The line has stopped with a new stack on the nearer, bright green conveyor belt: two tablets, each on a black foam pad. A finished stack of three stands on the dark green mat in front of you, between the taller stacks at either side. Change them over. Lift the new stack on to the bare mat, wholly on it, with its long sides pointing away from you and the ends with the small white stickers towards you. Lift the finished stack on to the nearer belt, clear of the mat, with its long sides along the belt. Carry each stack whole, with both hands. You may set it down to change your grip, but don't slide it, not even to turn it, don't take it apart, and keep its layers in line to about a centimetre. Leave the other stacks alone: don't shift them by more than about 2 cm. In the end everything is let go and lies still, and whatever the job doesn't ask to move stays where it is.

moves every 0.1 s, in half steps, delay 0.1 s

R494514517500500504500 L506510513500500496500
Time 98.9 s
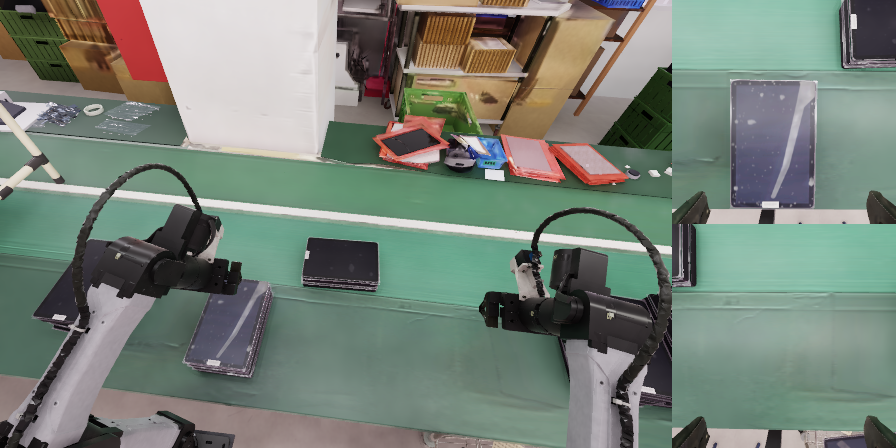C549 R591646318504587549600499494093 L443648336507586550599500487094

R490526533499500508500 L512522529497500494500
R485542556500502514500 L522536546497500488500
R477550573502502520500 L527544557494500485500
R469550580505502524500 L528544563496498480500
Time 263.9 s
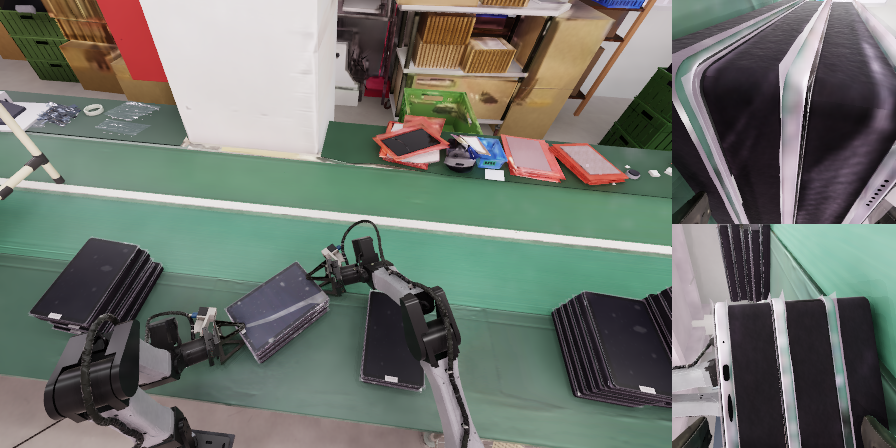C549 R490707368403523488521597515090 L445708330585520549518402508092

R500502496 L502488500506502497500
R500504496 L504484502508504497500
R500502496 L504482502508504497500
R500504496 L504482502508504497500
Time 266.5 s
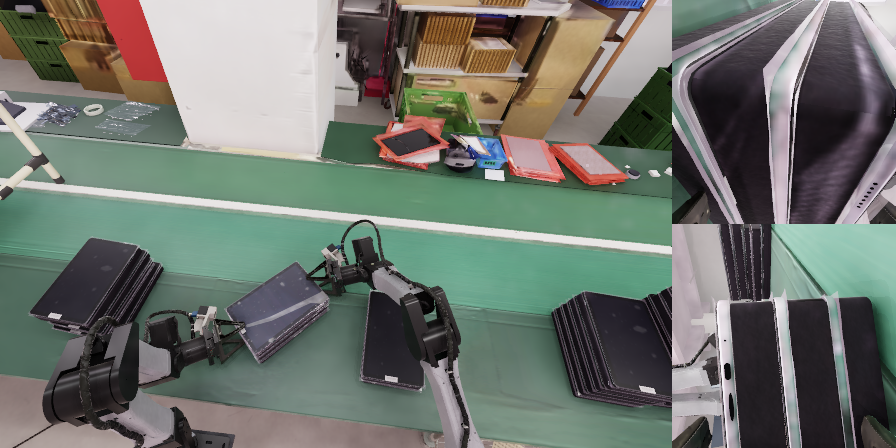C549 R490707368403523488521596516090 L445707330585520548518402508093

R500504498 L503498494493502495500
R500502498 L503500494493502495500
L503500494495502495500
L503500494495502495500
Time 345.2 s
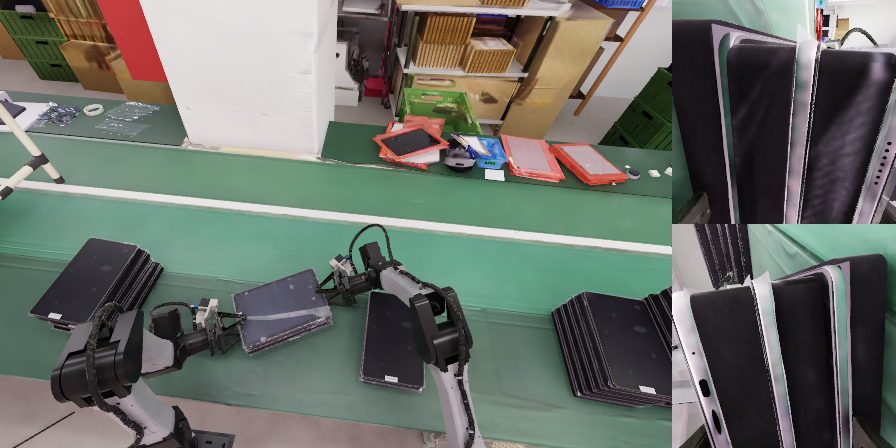C549 R498708359406532485531595509078 L444708336586520548520402505093

R495478493 L502480500510504497500
R495478493 L502480500509506495500
R495478493 L502480500509506495500
R495478493 L502480500509506495500
R495478493 L502482500510506497500
R495478493 L502482500508506497500
R495478493 L502482500508506497500
R495480493 L502484500508504497500
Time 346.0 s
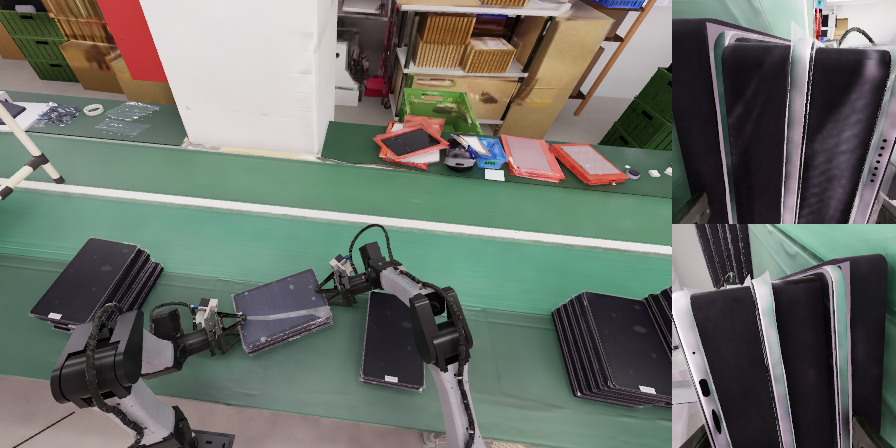C549 R498708359406532485531595509078 L444708336586519548520402504093

R495480493 L502486502508504497500
R495480493 L502486502508504497500
R495480495 L502486502508504497500
R495480495 L502486502508504497500
R491482489498496504500 L502490500506504497500
R486484486498494504500 L504496500504504498500
R482484484498494504500 L506500499502502500500
R480486482498492504500 L506502497
R480486482498492504500 L506502497
R480486482498492504500 L506502499
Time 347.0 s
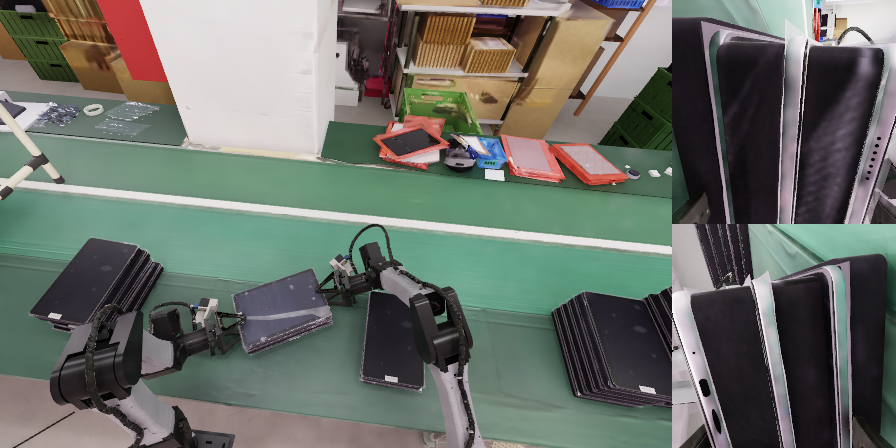C549 R498708359406532485531595509078 L444708336586519548520402504093

R480486482498492504500 L506502499
R480486482498492504500 L506502499
R480486482498494504500 L506502499
R480486482498494504500 L506502499
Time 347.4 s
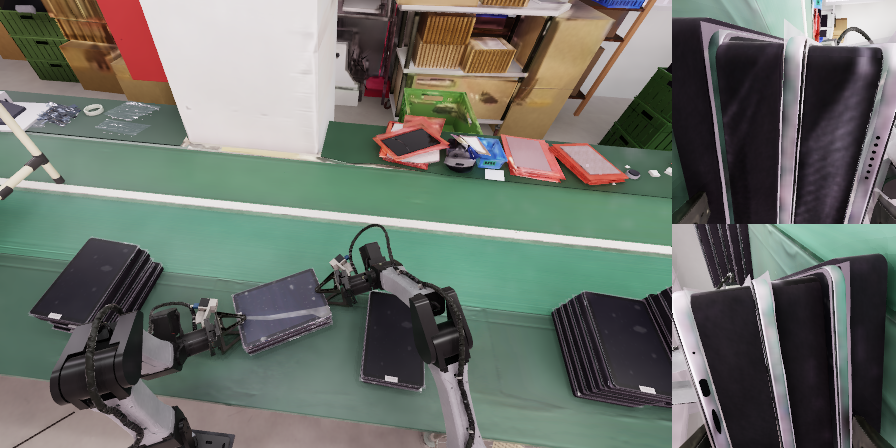C549 R498708359406532485531595509078 L444708336585519548520402504093

R480486482498492504500 L506502499
R480486482498492504500 L506502497
R480486482498492504500 L506502499
R480486482498492504500 L506502499
R480486482498492504500 L506502497
R480486482498492504500 L506502499
R489486489498496504506 L506502499
R496488497500498502500 L506502499
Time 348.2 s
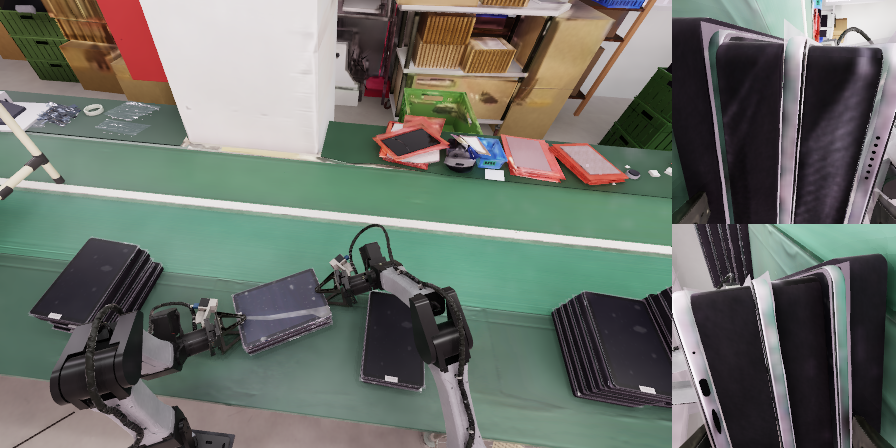C549 R498708359406532485531595509078 L444708336585519548520402504093

R502488502500500502500 L506502499
R504490503 L506502499
R502488502 L506502499
R502488502 L506502499
R498486500 L506502499
R494484499502498504500 L506502499
R494484499 L506502497
R494484499 L506502499
R494484499 L506502497
R494484499 L506502497
R494484499 L506502499
R494484499 L506502499
R494484499 L506502499
R494484499 L506502497
R494484499 L506502497
R494484499 L506504497
R491484495502496504500 L506502499
R487486490500494504500 L506502499
R484488486498494504500 L506502497
R484488486498494504500 L506502497
R484488486498494504500 L506502499
R484488486498494504500 L506502497
R484488486498494504500 L506502499
R484488486498494504500 L506502499
R484488486498494504500 L506502499
R484488486498494504500 L506502499
R484488486498494504500 L506502499
R484488486498494504500 L506502499
R484488486498494504500 L506502499
R471484477503490508500 L513496492500508496500
R458480469505484511500 L521490487501512490500
R451474460504482514500 L524488485501514490500
R444468450500480516500 L528484483503518488500
R441456449498478520500 L530470480505520487500
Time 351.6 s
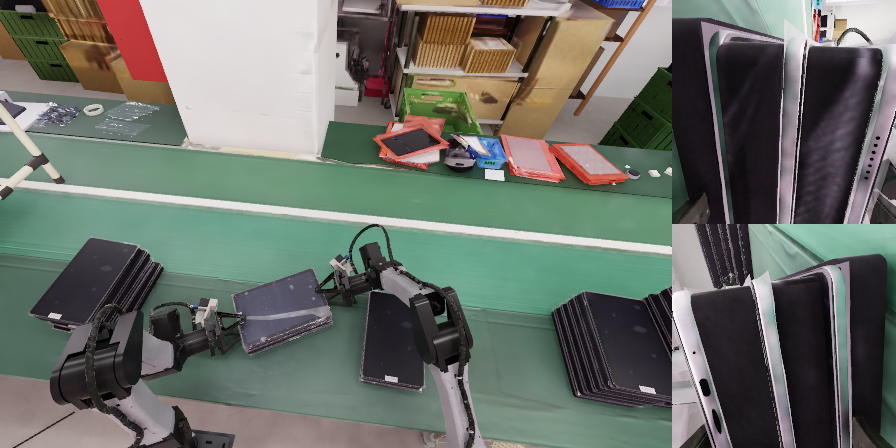C549 R498708359406532485531595509078 L444708336585519548520402504093

R441444445499476524500 L532458480506524485500
R441432445499474526500 L532450484508524487500
R441420445497474529500 L531442488513522488500
R443414444498474531500 L531436490517524490500
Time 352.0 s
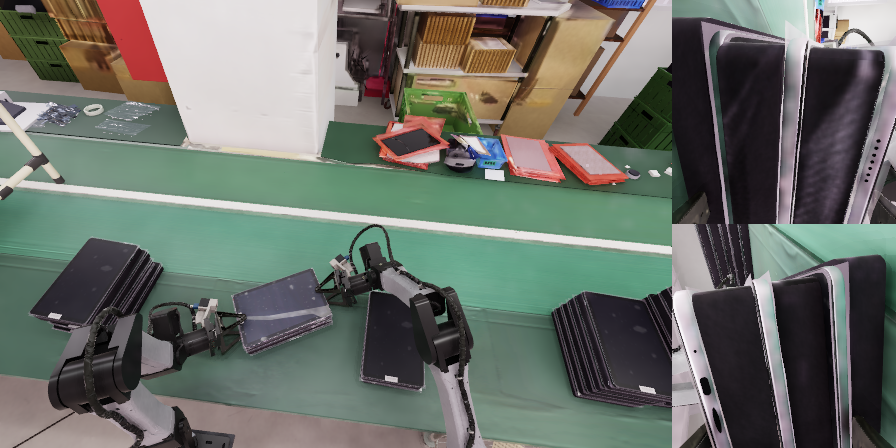C549 R498708359406532485531595508078 L445707335585520548520402506094

R445408444496474531500 L529430492521524489500
R445406444500472532500 L529426492521524489500
R447402446502472532500 L530422494523526491500
R447402446502472534500 L530422496525526491500
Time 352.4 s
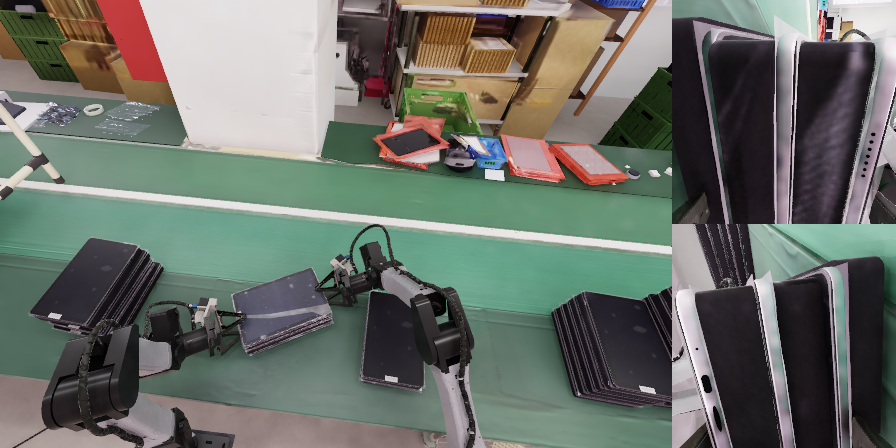C549 R498706359406531485531595504078 L445705334584523548522403509094

R448402450504472534500 L528422501527526491500
R448404450506472534500 L529424503529526488500
R448406452506472534500 L529426503529526488500
R448408452508472533500 L527428503531526488500
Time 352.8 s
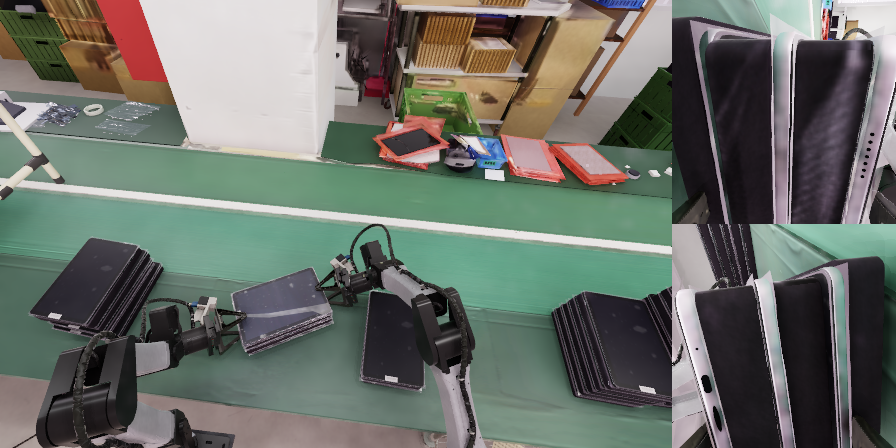C549 R498705358406531485531595502078 L445703334584525547523403510094

R446408452508472535500 L527428503531524488500
R446408452510472535500 L525430503533524488500
R446410452510472535500 L525430503533524486500
R446410452510472535500 L527432503531526486500
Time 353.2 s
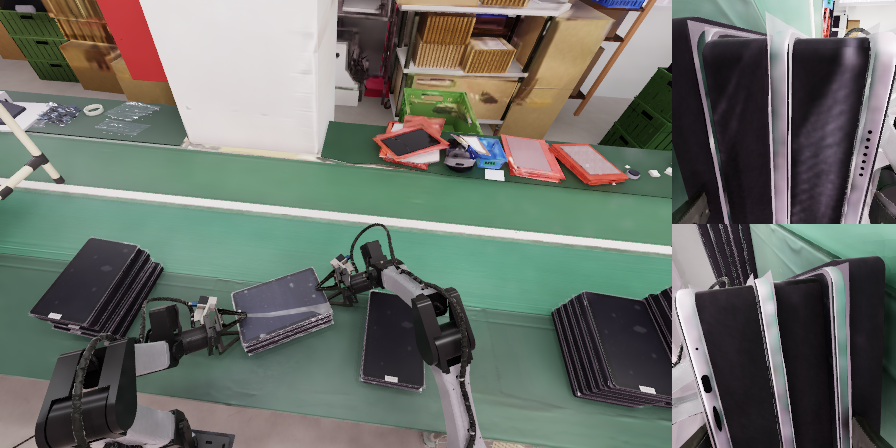C549 R498705358406531484531595502078 L445703334584525547524403510094

R446410452510472535500 L527432503531526486500
R446410452510472535500 L527432503531524486500
R446410452510472535500 L527432503531524486500
R447416460512472537504 L526426513535526486500
R448422466517472538500 L525420523539526485500
